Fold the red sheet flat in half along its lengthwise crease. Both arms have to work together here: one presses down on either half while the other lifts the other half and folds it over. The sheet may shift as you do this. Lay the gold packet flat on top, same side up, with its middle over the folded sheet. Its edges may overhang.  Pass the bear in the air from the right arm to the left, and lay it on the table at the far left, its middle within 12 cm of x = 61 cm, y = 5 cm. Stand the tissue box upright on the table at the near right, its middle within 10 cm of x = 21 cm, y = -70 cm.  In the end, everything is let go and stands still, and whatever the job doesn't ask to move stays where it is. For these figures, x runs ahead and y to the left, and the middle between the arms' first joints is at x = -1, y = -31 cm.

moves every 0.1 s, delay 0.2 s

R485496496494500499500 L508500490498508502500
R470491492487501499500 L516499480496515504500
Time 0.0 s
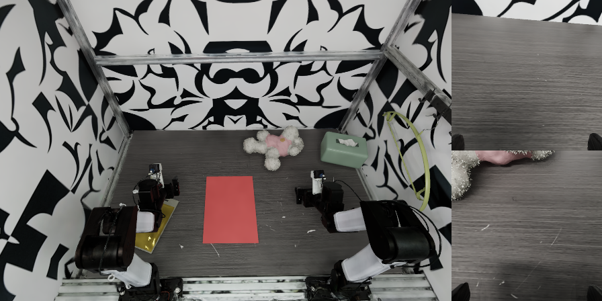C551 R581712374489556582599503511091 L432701378499541591600494503091

R449482488478502498488 L529498465494527507490
R439476486472505497488 L536496456493535508490
R438482477465508495485 L542500450491541510488
R443493466458510493492 L547507445488545510493
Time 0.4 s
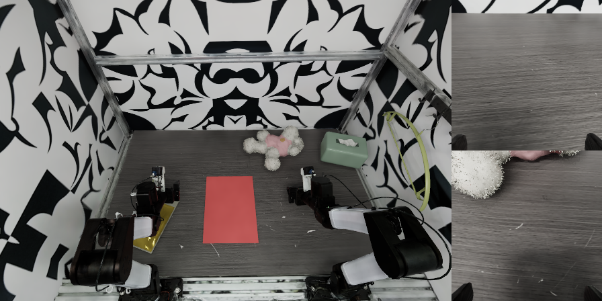C551 R567707374485564576599504516083 L437699372510543590599498490085

R449501459455512490488 L550513440485547511490
R451503456453512488492 L550514437484547510493
R453499455455511488488 L549507437485547510490
R455494456458510488492 L549502437487547509493
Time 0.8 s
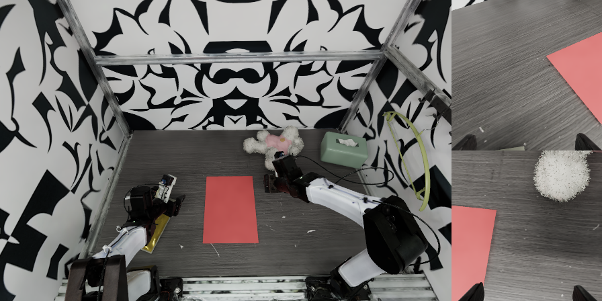C551 R540697372486584553599508514067 L448699358538553576587506452071

R464493457462508489491 L548500436487547509490
R470494458465507490495 L545501435487545508493
R483496461471506491495 L538500441488540507492
R491497466476505492500 L531499448489534506500
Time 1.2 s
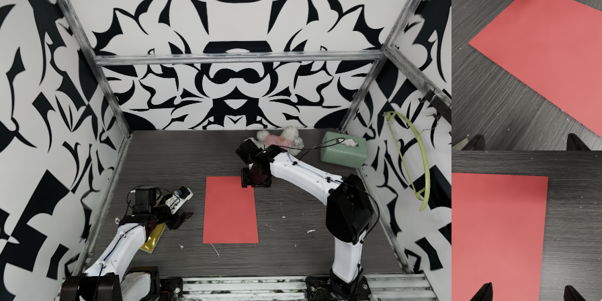C551 R519693367493597523600506506054 L461699342558566547558508419059

R501499472482503493500 L523498459491526504500
R506500478487502494500 L517497468493520502500
R508501483491501495500 L510496479495512501500
R506501487494501496500 L505495487496507499500
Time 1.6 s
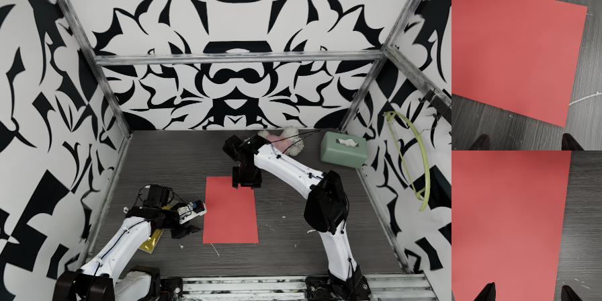C551 R513692362496600506600503502051 L470700329564574521527504404053

R504501490495500497500 L503494493497504499500
R503501492496500497500 L503494495498503498500
R502501494497500497500 L504494496499502498500
R501501496 L503494497499502498500
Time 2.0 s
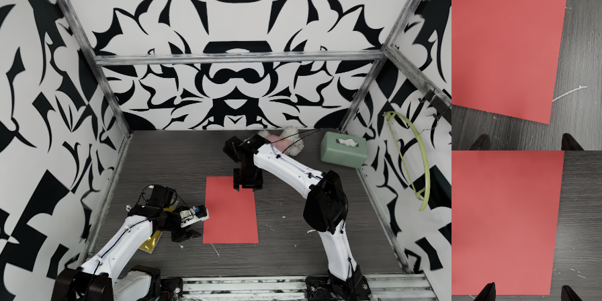C551 R514692360499600501600501501051 L471700326563576514521501402053

R500501497 L503494497
L503494498
L503497498
L502498498
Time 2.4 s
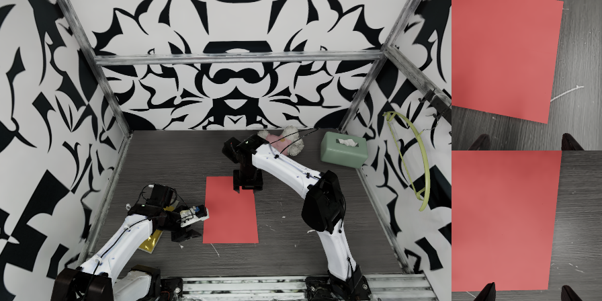C551 R514692358501600499600499501051 L471699325564576513520501402053

hold
hold
hold
hold
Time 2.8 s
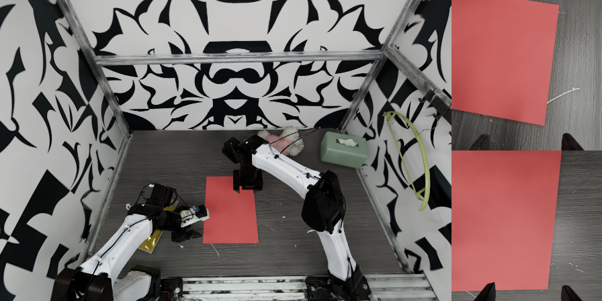C551 R514692358501600499600499501051 L471699325565575512519500402053

R501517502501500501512 L504501501500500502500
R502535502501500501512 L508503500500500504500
R503553502500499500516 L511505501499499506500
R501556505502499502510 L509507505500497508500
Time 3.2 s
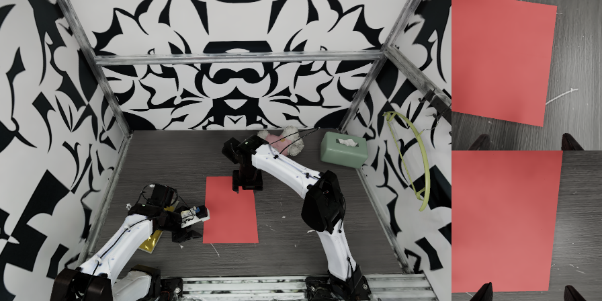C551 R515695358502600498600498501059 L473699324565575511517500401053

R496548510504499504506 L509508508500496509500
R495546510504499503500 L509510510500495510500
R495535510504499503500 L509511510500495511500
R497527508503499502500 L509511511501495511500
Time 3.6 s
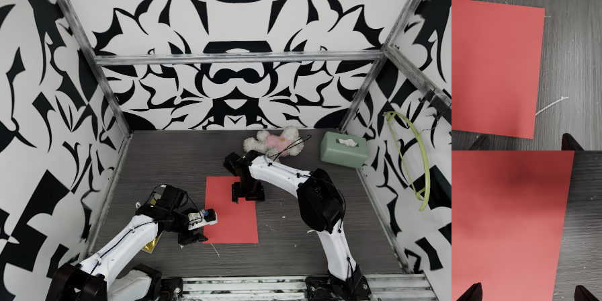C551 R516711356504600496600496501072 L478699322562578507513499401053

R499520507503499502500 L509510511501495511500
R500518505 L510510512502495511500
R503518503 L510510511502495511500
R503517502 L510510511502495511500
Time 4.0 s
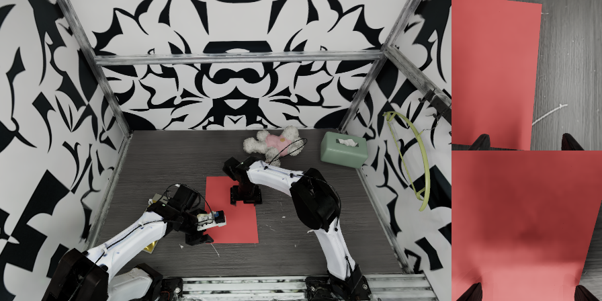C551 R515719358501600498600499501072 L483702321556583504511498401053

R504515501 L510510511502494511500
R505515501 L510510511502494511500
R505515501 L510510511502495511500
R505515501 L510510511502495511500
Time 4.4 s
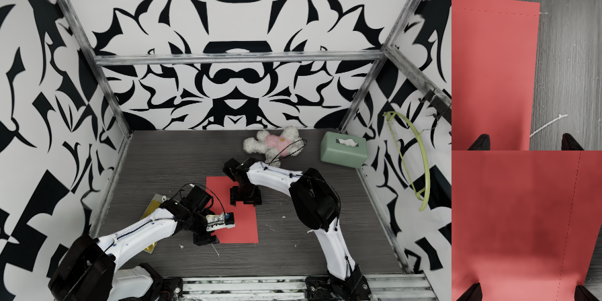C551 R514720358501600499600499501072 L487704321548587503510498400053

R505515500500499499492 L510511511502495511500
R505515500500499499492 L510511509502495511500
R506515500500500499488 L509512508502495511500
R507515499499500498493 L509511508502496511500
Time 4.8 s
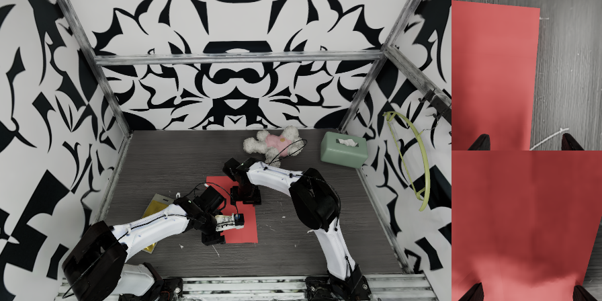C551 R514720358500600499600500501067 L493705321541591502509498400053

R507513499499500498485 L508512508501496512500
R507511498499500498488 L508512507501496512500
R507508498499500498473 L507512506501496512500
R506504498499500498479 L506513505501496512500
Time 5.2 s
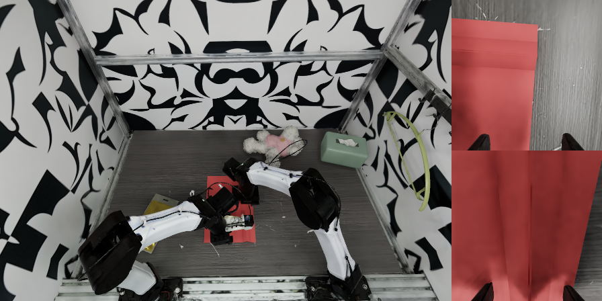C551 R514720359500600500600500501050 L498707322535594502508499400053

R505503498499499499462 L506513505501496512500
R504502499499500500473 L506513505502496513500
R503502499499500500490 L505513505502497512500
R505503498 L504513505502497512500
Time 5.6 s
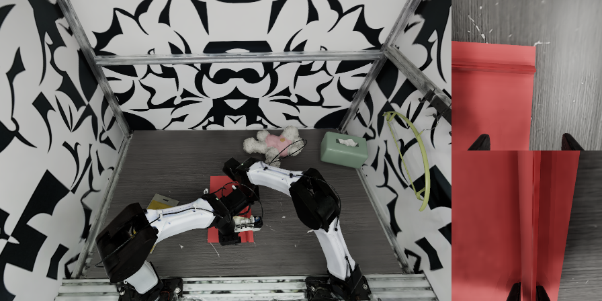C551 R515720359501600500600499501007 L504709321528596500507498400053

R513502498 L501514506501497511500
R522501497 L500515506501497511500
R535501495 L498516505502497510500
R547501495 L497516504502497509500
